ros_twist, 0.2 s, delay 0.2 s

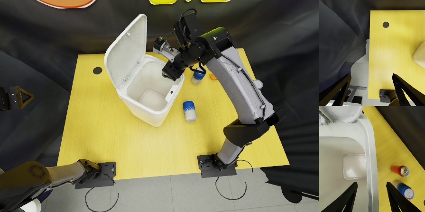R 394 -68 265, 34 36 -87, 80 -59 7, 63. L 272 474 311, 48 2 -87, 2 -100 -2, 92. Camera 58 7 717, 35 -5 -94, -7 -100 3

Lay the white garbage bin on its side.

right_twist: {linear: {x: 0.000, y: -0.001, z: 0.005}, angular: {x: 0.02, y: -0.02, z: 0.01}}
right_gripper: {position: 0.000}
left_twist: {linear: {x: 0.000, y: 0.000, z: 0.000}, angular: {x: 0.00, y: 0.00, z: 0.00}}
left_gripper: {position: 0.092}
